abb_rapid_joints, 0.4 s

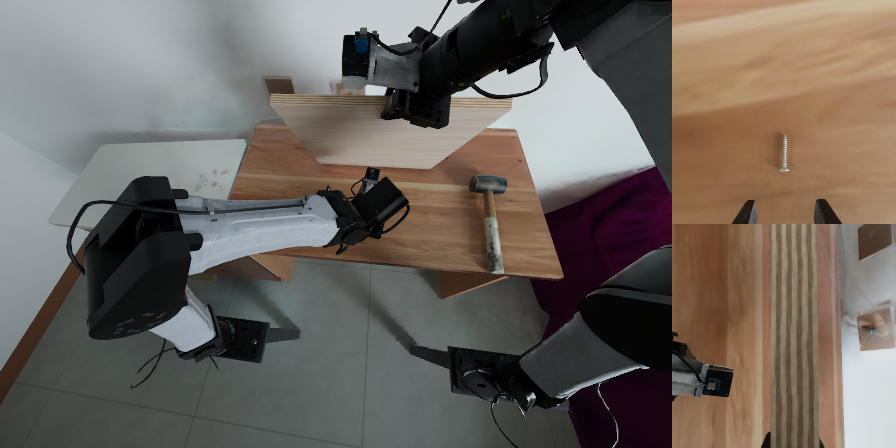R joints 34 111 135 -76 -10 -59, 368 -24 328, 40 48 -78, 89 -1 45, 17. L joints -53 110 71 -24 -23 -36, 320 -3 51, 56 -10 -82, -19 -98 -2, 32. Camera 46 5 570, 43 11 -90, 12 -99 -7
T_ROB_R: MoveAbsJ [34.1,111.1,135.0,-75.9,-10.1,-59.4], vmax, fine, tool0;
T_ROB_R: g_MoveTo 16.7;
T_ROB_L: MoveAbsJ [-52.6,110.2,71.0,-24.0,-22.6,-36.0], vmax, fine, tool0;
T_ROB_L: g_MoveTo 32.1;

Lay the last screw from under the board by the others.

T_ROB_R: MoveAbsJ [34.4,110.9,134.5,-75.8,-10.2,-59.6], vmax, fine, tool0;
T_ROB_R: g_MoveTo 2.1;
T_ROB_L: MoveAbsJ [-51.0,115.0,72.2,-20.2,-21.6,-34.5], vmax, fine, tool0;
T_ROB_L: g_MoveTo 33.2;
